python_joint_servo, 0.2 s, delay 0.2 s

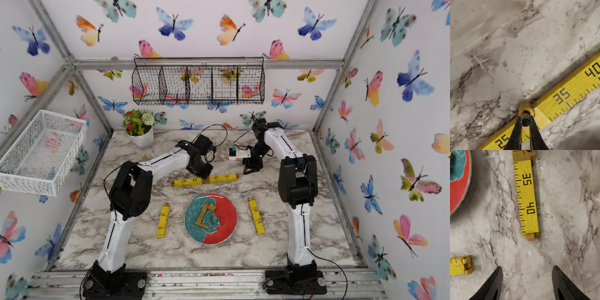R joints 11 130 113 -71 -23 -78, 427 -159 89, -5 40 -91, 100 0 -5, 53. L joints -33 132 105 -45 1 -1, 430 23 40, 25 -17 -95, -55 -84 1, 9. Camera -121 -63 884, 63 -1 -77, -1 -100 0
right.servo_j([0.186, 2.264, 1.972, -1.237, -0.401, -1.363])
right.gripper.move(0.053)
left.servo_j([-0.580, 2.299, 1.832, -0.787, 0.018, -0.017])
left.gripper.move(0.009)

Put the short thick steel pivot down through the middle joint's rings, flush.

right.servo_j([0.186, 2.266, 1.972, -1.236, -0.401, -1.363])
right.gripper.move(0.054)
left.servo_j([-0.583, 2.300, 1.826, -0.780, 0.018, -0.016])
left.gripper.move(0.001)
